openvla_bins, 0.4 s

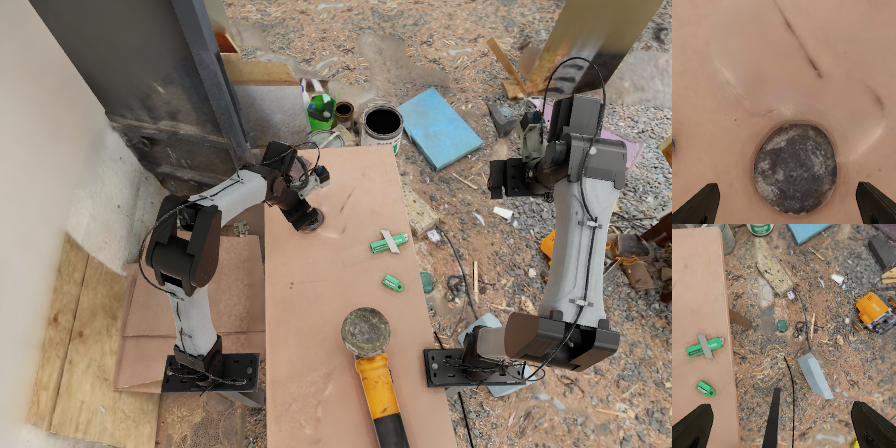R 341 -76 785, 1 3 100, 100 -2 -1, 92. L -80 -41 1069, 38 22 90, 53 74 -41, 91. Camera 967, -2 -49 -87

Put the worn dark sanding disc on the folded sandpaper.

128 128 128 128 128 128 255 129 133 138 127 126 129 255
